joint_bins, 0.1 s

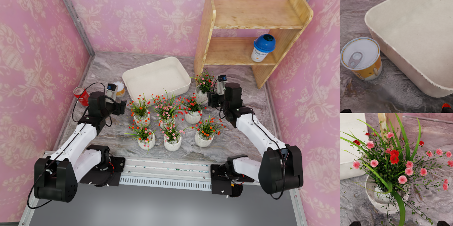R joints 15 65 38 -5 0 1, 347 -209 169, 80 22 -55, 27 -96 0, 67. L joints -2 48 21 -4 6 7, 294 275 127, 83 -15 -53, -20 -98 -4, 80. Camera -193 -15 902, 49 2 -87, 7 -100 1

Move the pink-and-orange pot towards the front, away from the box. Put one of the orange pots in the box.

128 128 128 128 128 128 184 127 123 133 114 133 132 217
